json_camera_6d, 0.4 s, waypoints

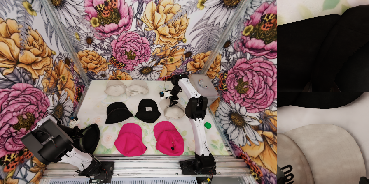R 259 82 909, -25 73 63, -14 -67 72, 92. L -398 305 726, 36 57 74, 92 -35 -17, 24. Camera 795, 0 -64 -76
{"right": {"position": [0.259, 0.082, 0.909], "rotation": [-0.957, -0.091, -0.276, -0.145, -0.674, 0.724], "gripper": 0.092}, "left": {"position": [-0.398, 0.305, 0.726], "rotation": [-0.166, -0.745, 0.646, 0.920, -0.353, -0.171], "gripper": 0.024}}

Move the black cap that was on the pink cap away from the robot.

{"right": {"position": [0.258, 0.064, 0.897], "rotation": [-0.954, -0.082, -0.289, -0.146, -0.713, 0.685], "gripper": 0.093}, "left": {"position": [-0.397, 0.313, 0.728], "rotation": [-0.164, -0.727, 0.667, 0.917, -0.362, -0.169], "gripper": 0.000}}
